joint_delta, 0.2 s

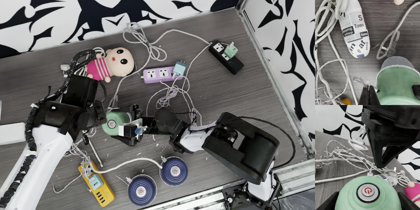R joints 40 122 48 68 -31 -28, 330 85 105, 32 94 -8, 88 -26 40, 80. L joints -27 104 87 -58 -8 -27, 365 146 130, 29 2 -96, 3 -100 -1, 2. Camera 147 -4 772, 30 -9 -95, -26 -96 1

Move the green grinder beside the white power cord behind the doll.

R504497498484510501460 L494499503502521502498
